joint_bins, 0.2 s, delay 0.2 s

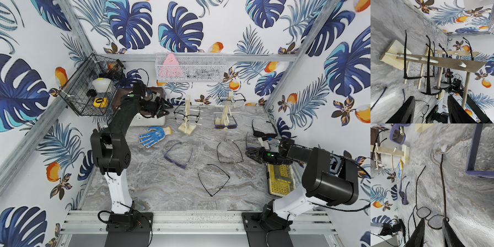R joints -26 98 47 -33 -58 -7, 308 -297 67, 41 74 -54, -6 -57 -82, 25. L joints -3 119 111 -47 52 -35, 494 145 233, 31 -80 -51, 8 -51 86, 47. Camera -53 61 794, 62 0 -78, 0 -100 0

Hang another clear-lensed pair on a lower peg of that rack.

131 129 123 139 128 134 69 128 128 128 128 128 128 130
